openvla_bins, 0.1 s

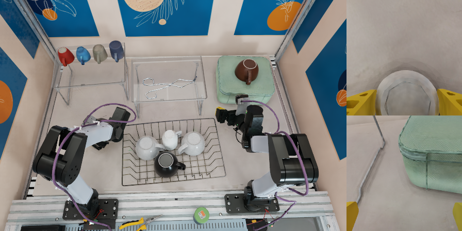R 246 -32 1032, -28 -55 79, 96 -11 26, 93. L -326 85 1022, -62 7 78, 46 -77 44, 58. Camera 964, 0 -49 -87

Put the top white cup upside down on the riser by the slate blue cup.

128 128 128 128 128 128 255 134 114 118 121 140 136 48
